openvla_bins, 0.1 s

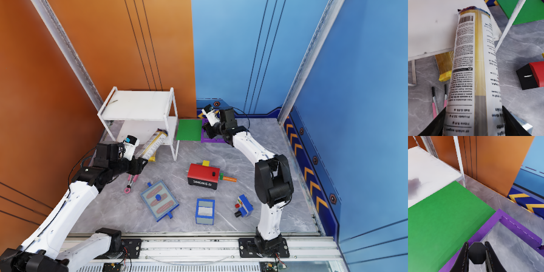R 9 -51 914, -58 -15 80, 74 -50 44, 18. L -280 105 789, 31 -7 95, 93 22 -29, 58. Camera 879, -1 -64 -76

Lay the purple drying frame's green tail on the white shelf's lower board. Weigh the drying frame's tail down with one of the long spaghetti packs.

128 128 128 128 128 128 0 128 128 128 128 128 128 45
